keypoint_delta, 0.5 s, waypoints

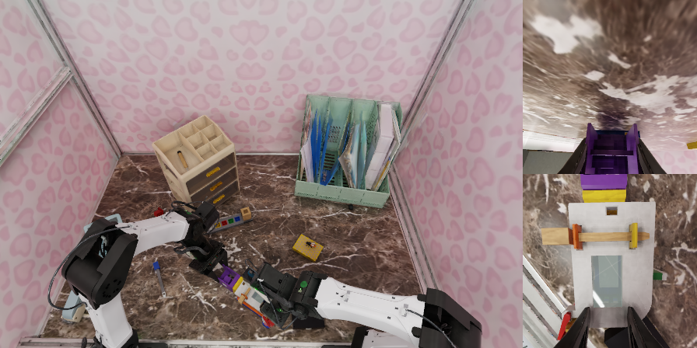R 21 834 226, -26 95 19, 58 0 82, 39. L -134 874 326, 42 86 -29, 56 1 83, 43. Camera 912, -1 77 63, 100 1 0

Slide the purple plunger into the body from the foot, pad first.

R510515495519508485524506493 L499498500495499489511500513
